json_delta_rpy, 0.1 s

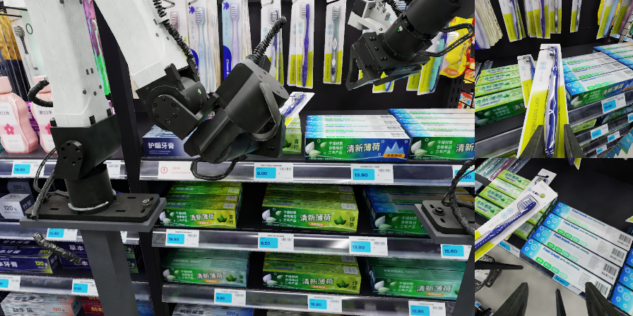R 195 -141 161, 62 35 -70, 50 -87 1, 56. L 131 24 97, 92 -34 -21, -35 -94 -1, 20. Camera -427 1 281, 91 14 -40, 13 -99 -5

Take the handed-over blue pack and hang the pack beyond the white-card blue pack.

{"right": {"position": {"x": 0.0, "y": 11.6, "z": 0.5}, "rotation": {"roll": -0.5, "pitch": 2.8, "yaw": -2.9}, "grip": 0.60}, "left": {"position": {"x": -0.3, "y": 0.4, "z": 0.2}, "grip": 0.10}}
